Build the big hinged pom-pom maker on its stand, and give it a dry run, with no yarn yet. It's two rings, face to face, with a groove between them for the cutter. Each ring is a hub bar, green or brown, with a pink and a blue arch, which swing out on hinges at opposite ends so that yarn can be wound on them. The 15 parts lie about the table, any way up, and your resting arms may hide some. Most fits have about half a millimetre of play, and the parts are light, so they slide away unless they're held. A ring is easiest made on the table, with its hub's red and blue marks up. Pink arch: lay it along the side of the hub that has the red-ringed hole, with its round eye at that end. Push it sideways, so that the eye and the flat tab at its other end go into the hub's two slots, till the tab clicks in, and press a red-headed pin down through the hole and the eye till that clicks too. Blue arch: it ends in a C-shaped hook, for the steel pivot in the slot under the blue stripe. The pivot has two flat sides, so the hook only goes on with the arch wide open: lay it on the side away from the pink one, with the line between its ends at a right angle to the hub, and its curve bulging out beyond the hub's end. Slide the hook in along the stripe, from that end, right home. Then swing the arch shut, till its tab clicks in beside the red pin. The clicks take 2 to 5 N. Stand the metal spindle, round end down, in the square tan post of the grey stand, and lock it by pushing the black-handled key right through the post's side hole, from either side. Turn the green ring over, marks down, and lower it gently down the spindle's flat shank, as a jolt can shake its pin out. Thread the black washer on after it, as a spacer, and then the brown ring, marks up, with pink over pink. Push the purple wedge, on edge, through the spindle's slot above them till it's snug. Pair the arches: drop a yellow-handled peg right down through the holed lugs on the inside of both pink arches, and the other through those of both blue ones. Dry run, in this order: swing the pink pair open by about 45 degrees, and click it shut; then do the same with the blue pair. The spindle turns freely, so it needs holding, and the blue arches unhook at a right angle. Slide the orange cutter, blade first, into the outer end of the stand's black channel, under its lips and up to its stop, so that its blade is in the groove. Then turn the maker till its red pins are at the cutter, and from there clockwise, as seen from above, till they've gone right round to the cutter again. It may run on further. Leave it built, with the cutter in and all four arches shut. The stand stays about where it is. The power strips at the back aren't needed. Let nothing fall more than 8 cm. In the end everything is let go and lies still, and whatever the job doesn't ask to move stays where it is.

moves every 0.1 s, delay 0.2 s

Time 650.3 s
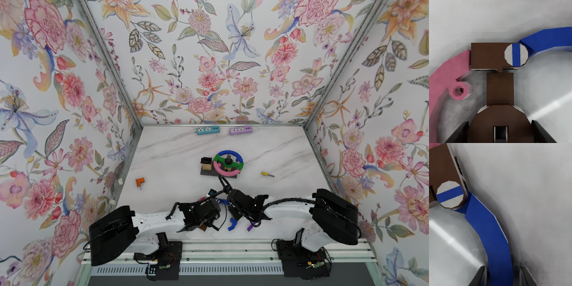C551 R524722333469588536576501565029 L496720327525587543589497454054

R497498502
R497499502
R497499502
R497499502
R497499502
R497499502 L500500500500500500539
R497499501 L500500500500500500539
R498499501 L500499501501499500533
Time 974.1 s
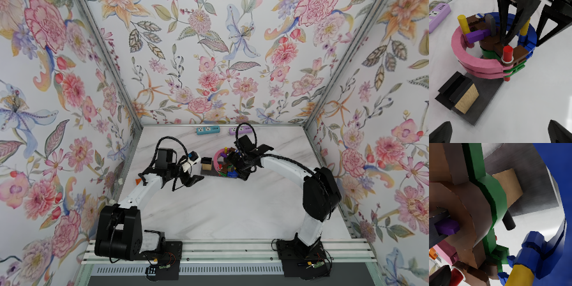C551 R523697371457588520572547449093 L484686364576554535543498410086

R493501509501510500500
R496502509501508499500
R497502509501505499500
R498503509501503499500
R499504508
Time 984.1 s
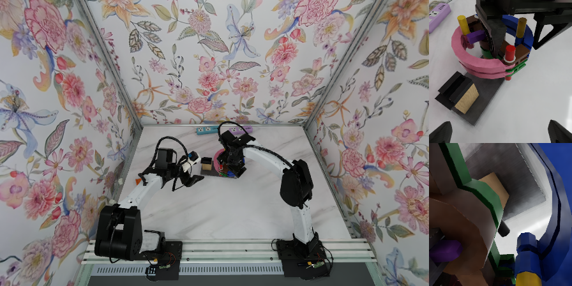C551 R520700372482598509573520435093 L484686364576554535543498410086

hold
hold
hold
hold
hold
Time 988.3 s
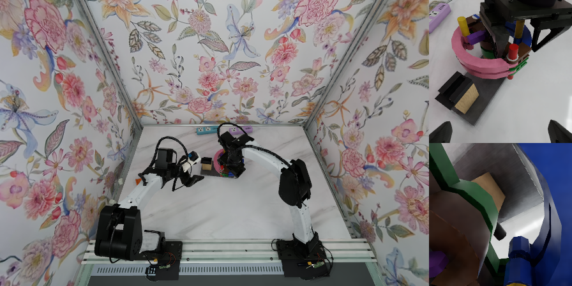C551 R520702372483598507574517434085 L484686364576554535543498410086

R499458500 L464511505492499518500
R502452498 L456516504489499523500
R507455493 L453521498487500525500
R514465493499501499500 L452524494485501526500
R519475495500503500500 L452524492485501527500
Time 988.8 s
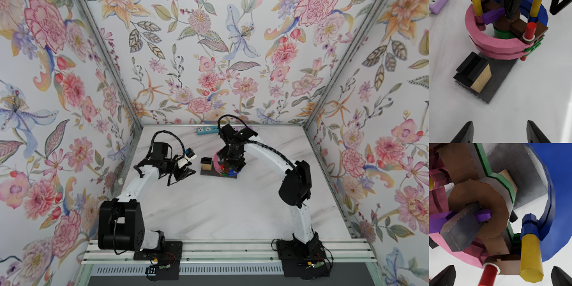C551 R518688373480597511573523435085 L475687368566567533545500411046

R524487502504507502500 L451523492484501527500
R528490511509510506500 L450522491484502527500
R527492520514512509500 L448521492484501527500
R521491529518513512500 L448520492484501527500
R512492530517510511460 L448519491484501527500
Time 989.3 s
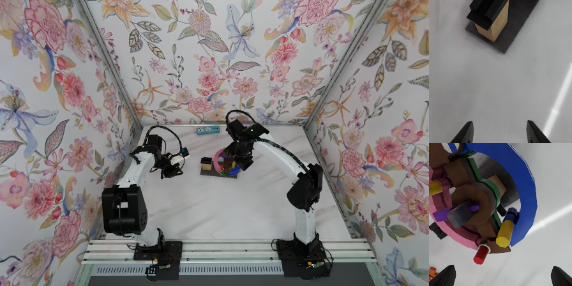C551 R525681371480597513570524432085 L460693369545586523545500411046

R506492528515508510460 L448518492484501527500
R499493522511505507460 L446517492484501527500
R497495516507503505463 L446516492484500527500
R496495511505501503472 L446515492484500527500
R498496508503501502491 L446514491484500527500
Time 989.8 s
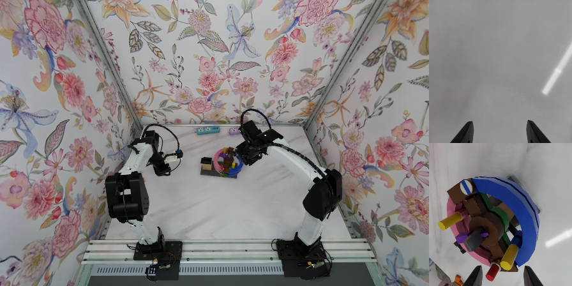C551 R533680377473591531557541429027 L441699371514599509545502411046

R499497506 L446513492484500527500
R499498505 L445512492483500527500
R500497505 L446511493484500527500
R499498505 L450509492484500525500
R499498505 L459506491486500521500
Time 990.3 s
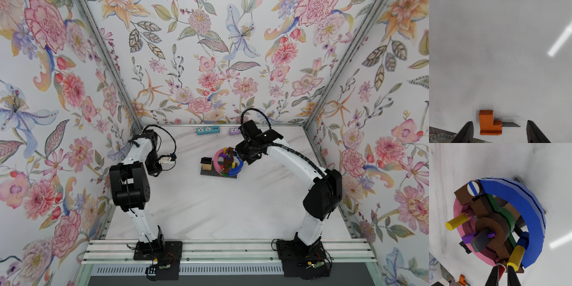C551 R532679378472590533556543429008 L425705372487599496545503411046

R499497505 L466505491488500517500
R499498505 L471506490489501514500
R499497505 L475506490490500512500
R499498505 L478507492491500511500
R499498505 L481506493492500509500
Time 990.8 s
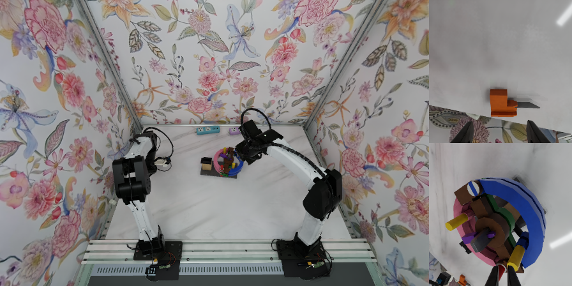C551 R532679378472590533556543429008 L412709372464592485545503411046

R499498505 L485503495494500507500
R499497505 L487504495495500506500
R499497505 L488505494495500505500
R500498505 L488508494495500504500
R500498505 L489511492494500504500
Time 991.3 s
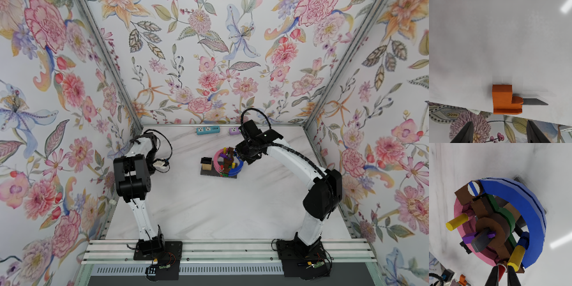C551 R532679378472590533556543429008 L409711372458589482545503411046

R500498504 L491510491493500503500
R500498504 L493509489493501503500
R500498504 L494507488492501502500
R500498504 L494506488493500502500
R500498504 L494506488493500502500
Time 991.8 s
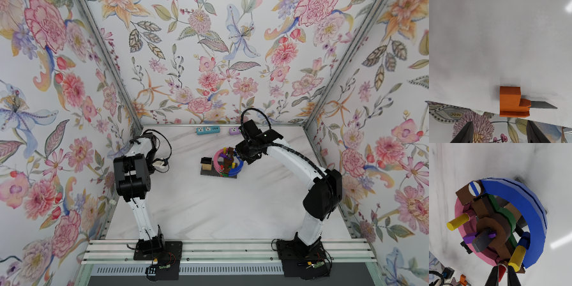C551 R532679379472590533556543429008 L407712373457589483545505411046

R500498504 L494506488493500502500
R500498504 L494506488493500502500
R500498504 L494506487492500502500
R500499503 L495506487492500502500
R500499502 L496505487493500502500
L497504488493500502500
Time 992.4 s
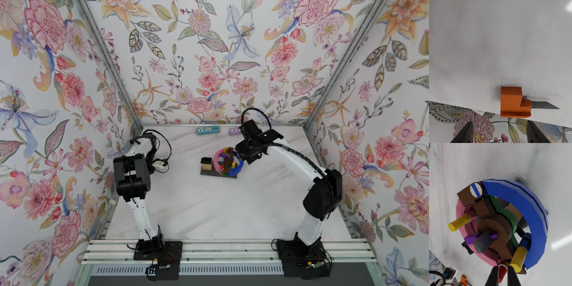C551 R532679379472590534555544429008 L407712373456588483545505411046

L497503488494500501500
L497503489494500501500
L498503489494500501500
L498503489494500501500
L498503489494500501500
L498503489494500501500
L498503489494500501500
L498503490494500501500
L498503492495500501500
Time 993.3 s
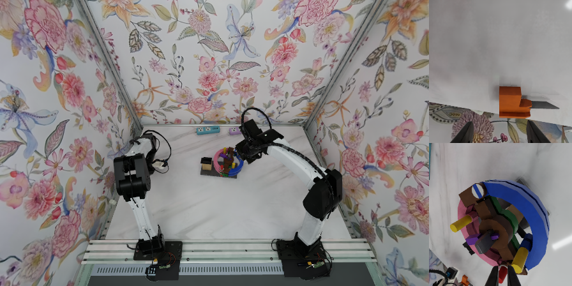C551 R532679380472590534555544429008 L406713373456588482545504411046

L499501495
L499500497
L499500498
hold
hold
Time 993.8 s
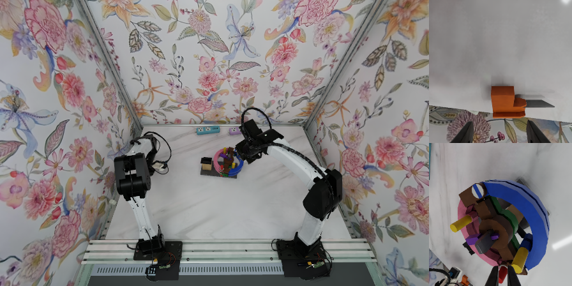C551 R532679380472590534555544429008 L406713371455587478545501411046

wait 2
L498506498500500500493
L496512497500500500493
L497512498
L496511502
L497510506
L497510505
L497510505
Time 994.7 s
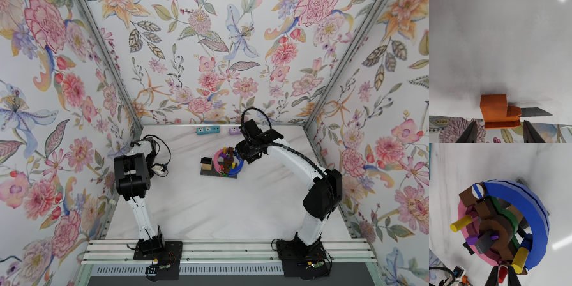C551 R532679380472590534555544429008 L405717368455586476545498411040

L497510504
L497507505
L498507505
L498506505
L498505505
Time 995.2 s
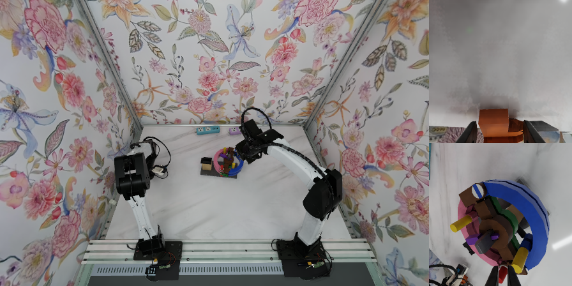C551 R532679380472590534555544429008 L404720368455586476545499411040

L498503505
L499502505
L499501504
L499501504
L499501504
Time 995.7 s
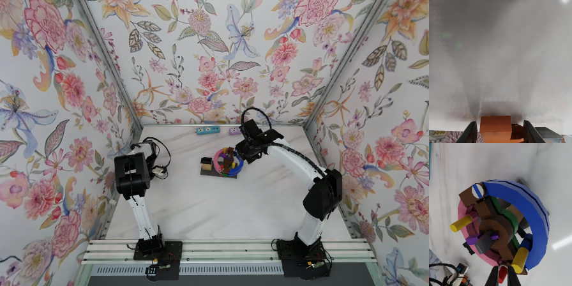C551 R532679380472590534555544429008 L404722368455586477545499411040

L499500504
L499500504
L499500504
L499500504
L499500504
L500500503
L500500503
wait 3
L500500501500500500461
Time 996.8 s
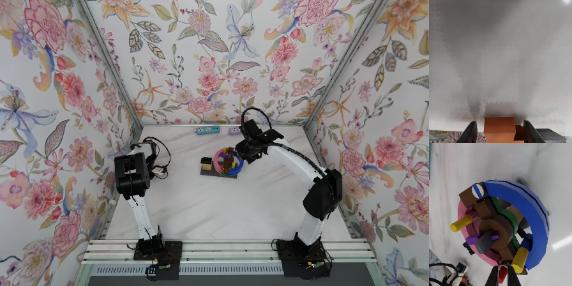C551 R532679380472590534555544430008 L404722369455586478545500411040

L500500501500500500461
L500500501500500500478
L500500501500500500478
L500500501500500500478
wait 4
L500493501
L500486501
L501471500
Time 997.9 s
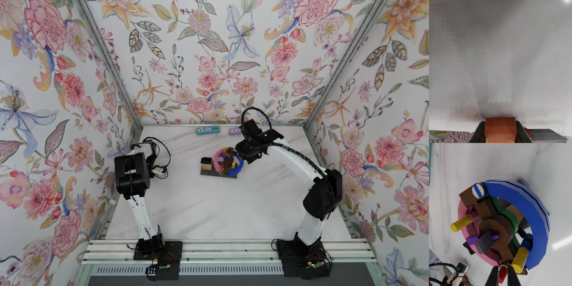C551 R532679380472590534555545430008 L404722369455586478545500411023

L502458500501499499490
L508455501506497496490
L515455502510495494490
L524463503516493489490
L530470507521490486490
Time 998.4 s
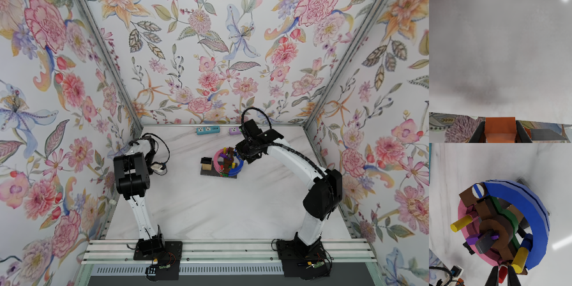C551 R532679380472590534555545430008 L403716371455586477545499411023

L534476511524489484490
L537481512524488483490
L538484513525488482490
L540484516526488482490
L541482518527488482490
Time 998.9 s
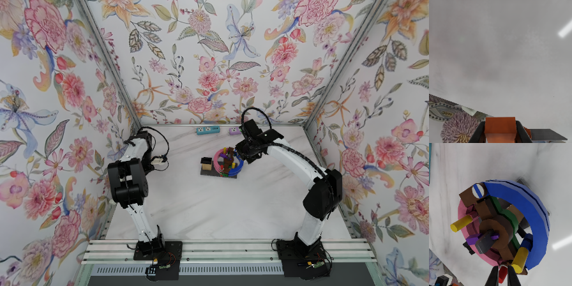C551 R532679380472590534555545430008 L410707372468594490554510417024

L542480521528488482490
L541479522529488482490
L541479523529489481490
L540478524529489481490
L540477525530489481490
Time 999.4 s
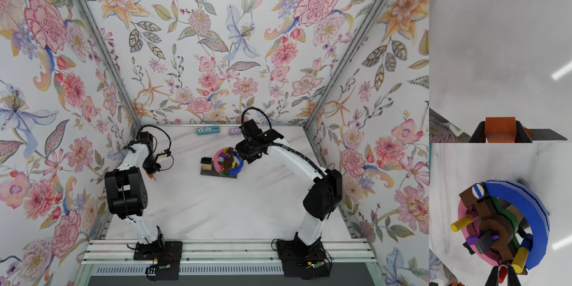C551 R532679380472590534555545430008 L423704374486598512569518430024

L540475526530489481490
L540473526531489480490
L539471528531489480490
L539469528532489480490
L539467529532489480490
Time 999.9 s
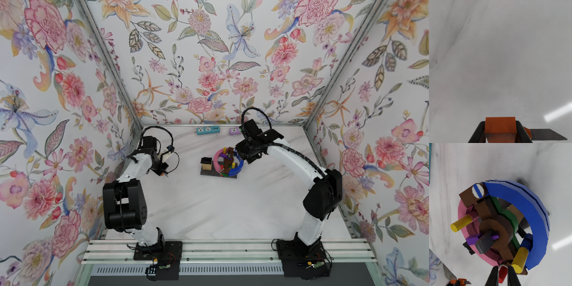C551 R532679380472590534555545430008 L434703378500593536581521446023

L539465529533489480490
L538463529533489480490
L537461529534489480490
L536459529534489480490
L533457528535488480490
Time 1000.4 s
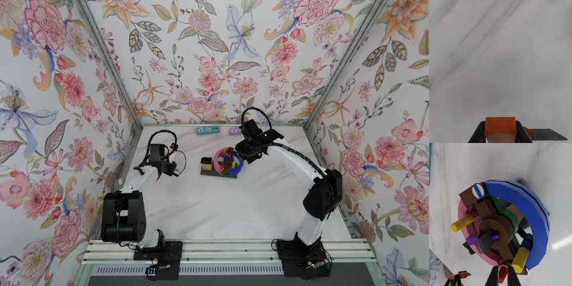C551 R532679380472590534555545430008 L446701382508580559591518463023

L532454528535487480490
L531451527536487479490
L530452525535487480490
L527457522532488482490
L519464517525491486490
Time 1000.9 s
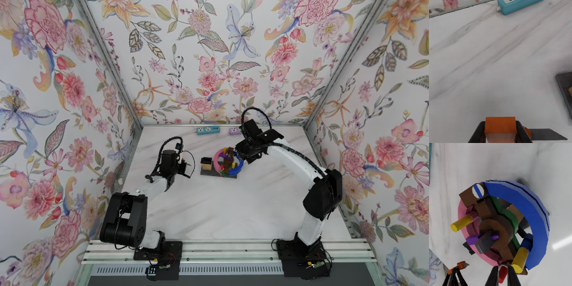C551 R532679380472590534555545430008 L459698388512560579597509478023

L514470512519494489490
L512472509516495491490
L514478506514497493490
L514483503511499494490
L512485502510499494490
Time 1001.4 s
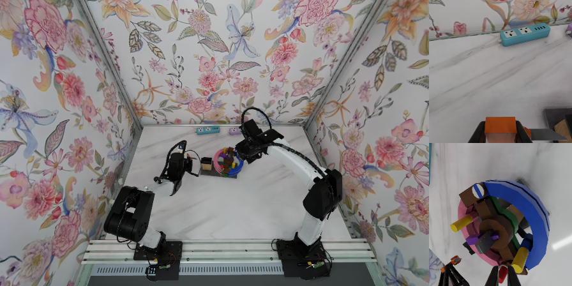C551 R532679380472590534555545430008 L465695392510545589599503488024

L511483502510499494490
L512484501510499495490
L512485500509500495490
L509484501508500495490
L507483501508500495490
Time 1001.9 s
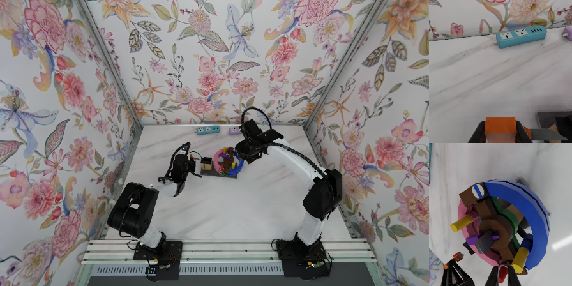C551 R532679380472590534555545430008 L468697392509543590599502489024

L506482502508500495490
L506481502508500495490
L506482502508500495490
L506481502508501495490
L507481501508501496490
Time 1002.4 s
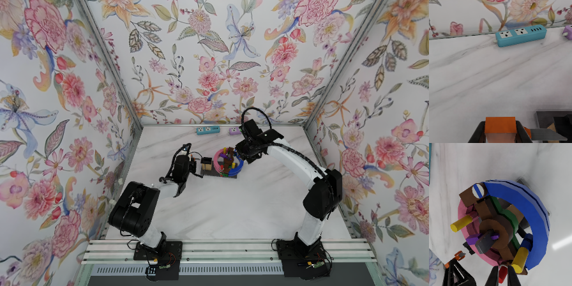C551 R532679380472590534555545430008 L469697392509543590599502490024

L507481501508501496490
L507481501508501496490
L506481502508501496490
L506481502508501496490
L505482501508501496490
L505484501507501496490
L505484501507501496490
L505484501507501496490
L505485501506501496490
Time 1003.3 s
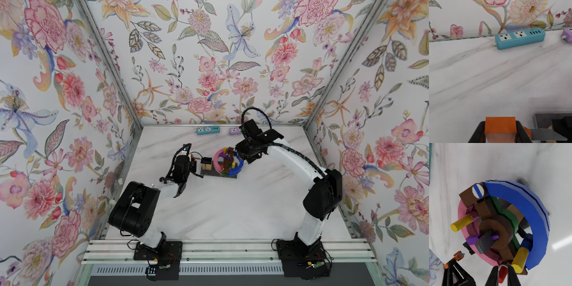C551 R532679380472590534555545430008 L469697392509541591599501490024

L504486500506501496490
L504486500506501496490
L504486500506501497490
L505485501506501497490
L505485501506501497490
L505485501506501497490
L504485501506501497490
L504485501506501496490
L504485501506501496490
L505485501506501496490
L504485501506501497490
L504485501506501497490
L504485501506501497490
L504485501506501497490
L504485501506501497490
L504486501506501497490
L504488500505500497490
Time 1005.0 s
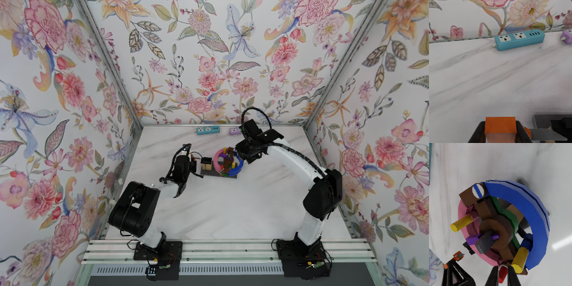C551 R532679380472590534555545430008 L470696392509540591599501489024

L502490500503500498490
L501492500502500498490
L500493500
L500493500
L500493500
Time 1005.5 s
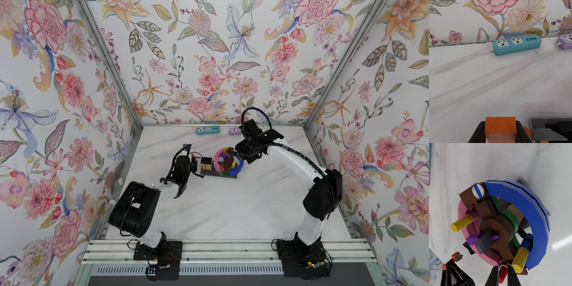C551 R532679380472590534555545430008 L471695392510538592599500489024

L500493500
L500493500
L500493500
L500496500
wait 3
L502502500
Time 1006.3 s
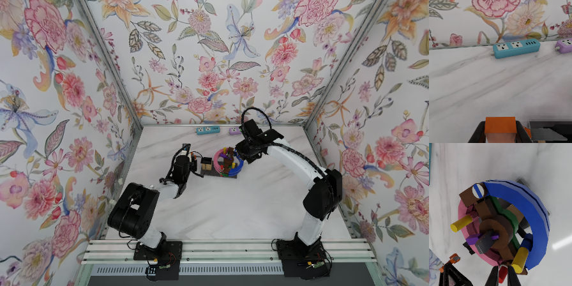C551 R532679380472590534555545430008 L471693392511536593599499489024

L504505500
L506508499
L507511499
L505515499
L505517499
L505515499
L505512500
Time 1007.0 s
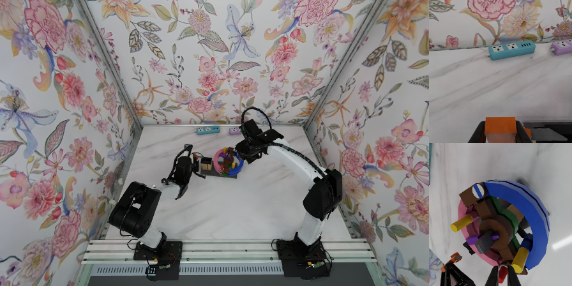C551 R532679380472590534555545430008 L474693391512535593599498488024

L504510500
L503510500
L502509500
L501509501
L500509501
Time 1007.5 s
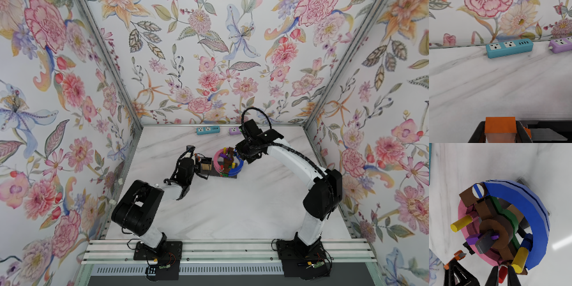C551 R532679380472590534555545430008 L476694391512535593599498488024

L499509501
L500509501
L500509501
L500509501
L500509501
L500509502
L500508501
